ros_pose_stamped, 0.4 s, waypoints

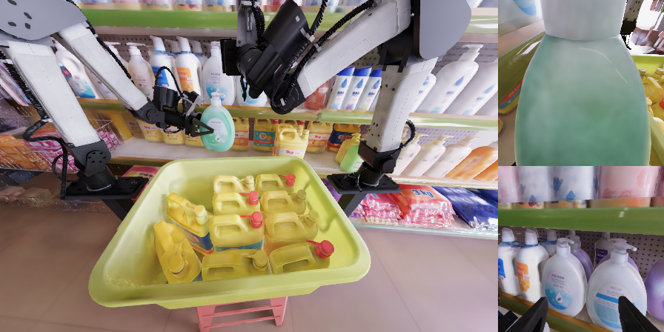R 169 -1 509, 96 21 19, 20 -98 3, 66. L 218 114 271, -2 -97 -23, -100 1 5, 62. Camera -326 -5 495, 79 -5 -61, -5 -100 2
right_pose: {position: {x: 0.1690, y: -0.0012, z: 0.5090}, orientation: {x: -0.632, y: -0.078, z: -0.768, w: 0.068}}
right_gripper: {position: 0.0664}
left_pose: {position: {x: 0.2185, y: 0.1138, z: 0.2709}, orientation: {x: 0.564, y: -0.546, z: 0.421, w: 0.454}}
left_gripper: {position: 0.0616}

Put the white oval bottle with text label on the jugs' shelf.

right_pose: {position: {x: 0.2307, y: -0.0484, z: 0.5063}, orientation: {x: -0.648, y: -0.038, z: -0.760, w: 0.035}}
left_pose: {position: {x: 0.2161, y: 0.1294, z: 0.1754}, orientation: {x: 0.547, y: -0.559, z: 0.422, w: 0.458}}
left_gripper: {position: 0.0206}
